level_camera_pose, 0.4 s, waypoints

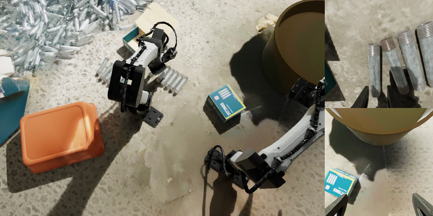R 482 675 267, 30 87 40, 82 -2 -57, 94. L -31 940 523, 5 99 14, 55 9 -83, 28. Camera 983, 0 95 33, 100 0 0
R621669317530587540582498443094 L492735381505599514555509417028

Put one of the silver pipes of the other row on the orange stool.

L493743384499600497557498418029
